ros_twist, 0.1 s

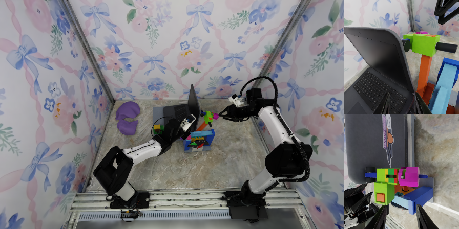R 383 -214 251, 33 64 -69, 4 -74 -67, 43. L 352 -23 217, 68 -67 -30, -73 -64 -23, 33. Camera -116 85 900, 62 -1 -78, -1 -100 0

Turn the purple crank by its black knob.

right_twist: {linear: {x: 0.000, y: 0.000, z: 0.000}, angular: {x: 0.00, y: 0.00, z: 0.00}}
right_gripper: {position: 0.043}
left_twist: {linear: {x: -0.084, y: 0.129, z: -0.016}, angular: {x: 0.66, y: -0.88, z: -0.81}}
left_gripper: {position: 0.034}
